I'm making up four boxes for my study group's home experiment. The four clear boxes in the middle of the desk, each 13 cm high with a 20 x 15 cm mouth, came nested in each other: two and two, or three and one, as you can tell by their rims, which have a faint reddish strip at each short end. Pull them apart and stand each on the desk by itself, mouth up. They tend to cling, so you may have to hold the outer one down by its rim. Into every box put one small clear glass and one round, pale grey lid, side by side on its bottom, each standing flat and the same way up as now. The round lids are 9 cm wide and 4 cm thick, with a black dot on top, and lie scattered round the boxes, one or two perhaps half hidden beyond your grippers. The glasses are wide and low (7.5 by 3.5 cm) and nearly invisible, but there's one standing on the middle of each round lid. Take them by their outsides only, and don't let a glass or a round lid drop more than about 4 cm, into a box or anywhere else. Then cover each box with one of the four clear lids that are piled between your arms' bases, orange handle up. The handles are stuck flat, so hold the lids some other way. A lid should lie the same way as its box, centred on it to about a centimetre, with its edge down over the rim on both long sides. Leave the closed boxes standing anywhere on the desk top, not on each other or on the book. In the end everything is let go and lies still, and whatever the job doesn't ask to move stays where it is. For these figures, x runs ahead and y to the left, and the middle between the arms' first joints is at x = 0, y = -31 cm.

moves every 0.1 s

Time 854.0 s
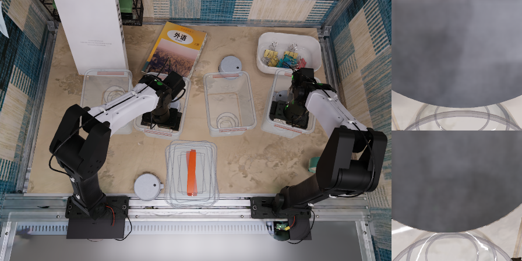C573 R584714324500600500597500474083 L476712314497600495599502486084

hold
hold
hold
hold
hold
R500489498 L499489499
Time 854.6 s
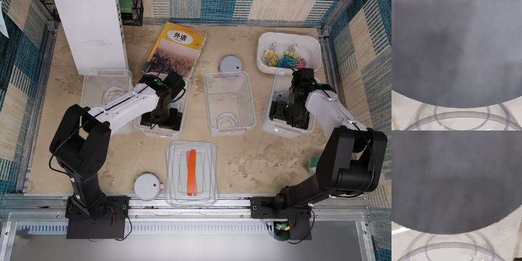C573 R584714324500600500596500474085 L476712314497600495599502486086

R499478497498500500500 L498478498499500501500
R499467496 L498467498
R500457497 L500458499
R500446497 L499448499
R500439495 L498438499503500499500
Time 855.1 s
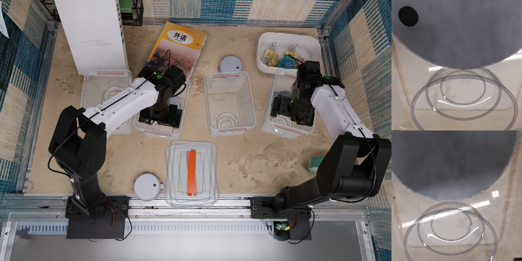C573 R584703324499600499596500474085 L476703314495600492599504486086

R500431496 L498427502505500498500
R501426497 L498421503506500498500
R498433503499499500500 L495428499506502499500
R494443507499498500500 L493439493505505500500
R486469515499497499500 L487463480504508501500
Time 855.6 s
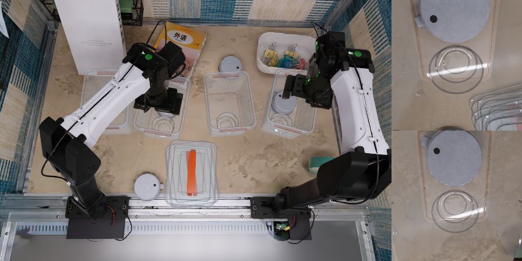C573 R584676330500600506596502474085 L477680316499600499599501486086

R478490522498495499500 L486480473504512501500
R473501528500494499500 L486491468505514500500
R482501522501496498500 L491493479505512499500
R483497526505496498500 L492496481507513498500
R481495531507496498500 L492500479509514497500
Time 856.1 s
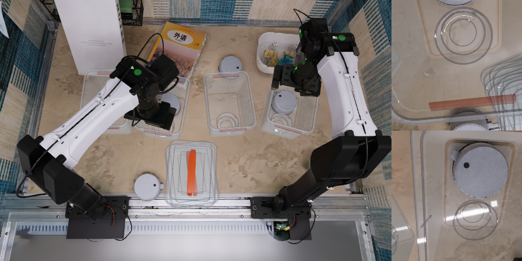C573 R576676338499600505598502480085 L471678305497600499596502473086

R476496541509494498500 L489504470509517497500
R480498534507495498500 L494498479509514496500
R480500535507495498500 L496498482510514495500
R479500537508495498500 L495502480509515495500
R474500542510494498500 L491508471508517496500
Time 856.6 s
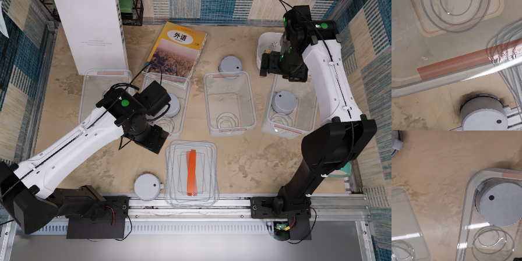C573 R567677350500599512599502487085 L466682291499600503590502457086

R479501534508495498500 L494502479508514496500
R478502534509495498500 L495502480508514495500
R478503537509495498500 L495505479508515495500
R473505543511494498500 L491510471508516496500
R477505536509495499500 L494506479507513496500
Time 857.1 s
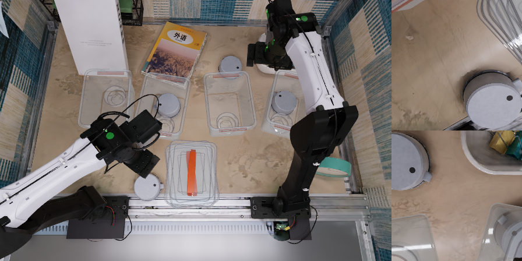C573 R559680362499598519600502494085 L461686278503600507581501442086

R476509534509494499500 L495506480507513495500
R476510534510494499500 L494508479507513495500
R471512540512493499500 L491512471507515495500
R475510534511493498500 L494507478506513495500
R474512535511493499500 L496507480506512495500
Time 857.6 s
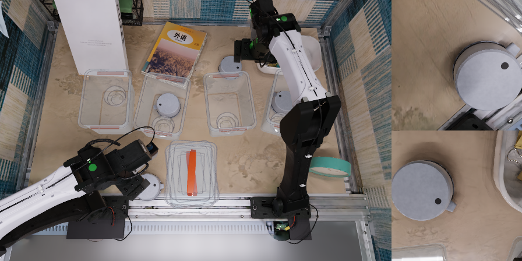C573 R550686372498597525600502500085 L457690266509599510570501429086

R475511535511493499500 L496509479506511495500
R474511536512493499500 L494512476505512496500
R474511534511493499500 L495509479505509495500
R481505525509494499500 L497504490504504496500
R486505521508495499500 L499507495504502497500
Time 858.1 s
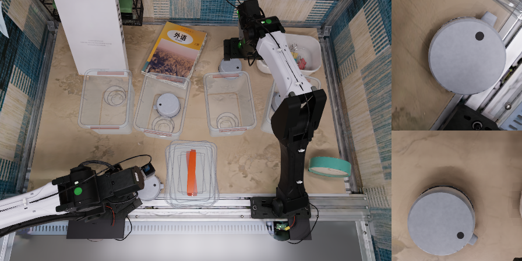C573 R543692380496595531600502506085 L454693257515598511558501418086

R490505518508496499500 L500509499503500498500
R490507516507497499500 L502511499503501497500
R490512513505497498500 L505508500503501496500
R490512511504497498500 L507506501503501495500
R490513511503497498500 L507504501503502495500
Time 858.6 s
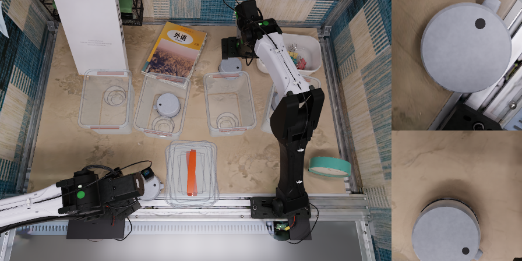C573 R541694383495594535600502508085 L452698255513599511556502417086

R491514510503497498500 L507505501503502495500
R492515509503497498500 L507505501504502495500
R492512509503497498500 L506504501504501495500
R493509508503497498500 L507501503503500495500
R493505508503497498500 L507499504503499495500
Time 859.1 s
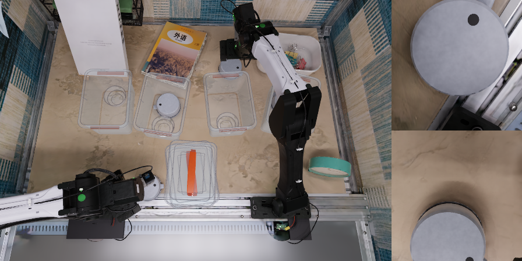C573 R541697384495594535600502509085 L452700254514598511554502416086

R494504507503497498500 L507499504503500495500
R494504506503497498500 L506499504503500495500
R494504507503498499500 L506499504503500496500
R495504505 L505498504502500497500
R497504503 L503499503
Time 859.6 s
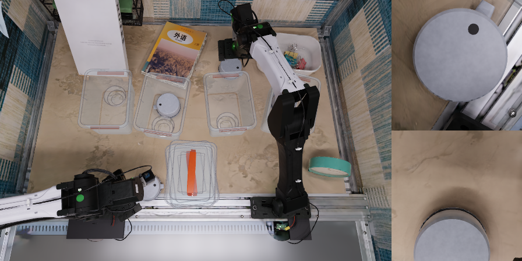C573 R539698385495593537599501511085 L453700255517598513555501416086

R500502502 L502499501
hold
hold
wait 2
R501508498496500499500 L505506503
R500515497494500499500 L510513506500501499500
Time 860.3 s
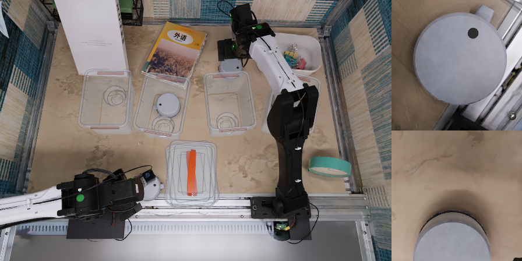C573 R539699386496593537599500511085 L454700255518598514555502416086

R500520497492500499500 L513520508
R501519497491500499500 L515523508
R500513498492500500500 L517518507
R500509498493500500500 L519514507500501497500
R501505495495500501500 L519511508500501496500
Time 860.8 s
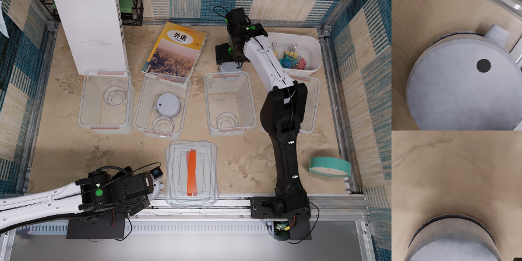C573 R539708386498596529599499511085 L458707258516598514555503417086

R502502494496500501500 L519510508499501497500
R502501493 L517510507
R502501493 L515510506
R502500493 L512507503
R501495496 L508504501
